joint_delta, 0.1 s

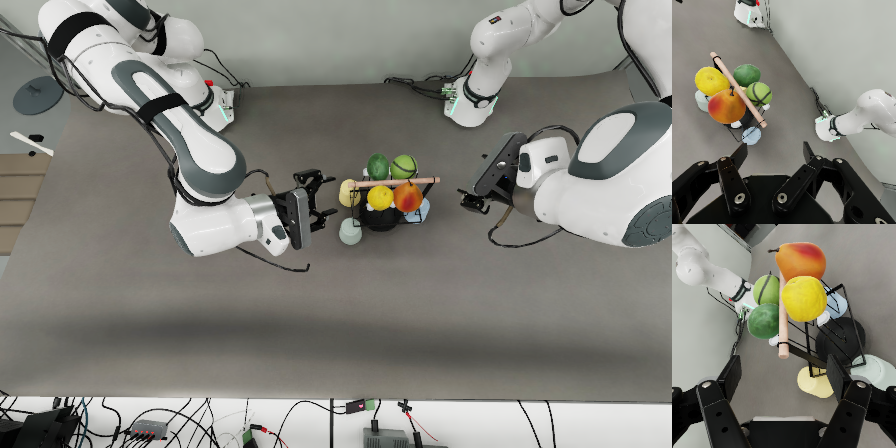R joints 5 37 31 -85 47 109 -59, 495 4 314, -47 75 -47, 73 3 -68, 80. L joints 21 26 -42 -83 -7 71 97, 468 330 355, -62 -18 -76, -71 55 45, 88. Camera 797 35 936, -34 -4 -94, 0 100 -4

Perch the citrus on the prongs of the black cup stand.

R505506497511498497502499
